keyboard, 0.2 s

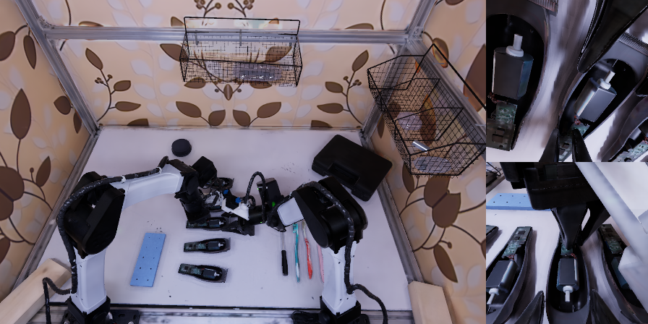R -56 833 438, -91 42 1, 2 1 100, 41. L -134 830 447, 12 99 -1, 38 -5 -92, 9. Camera 862, 0 77 64, 100 0 0

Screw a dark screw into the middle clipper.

R> x5 L> r2 q3 z11
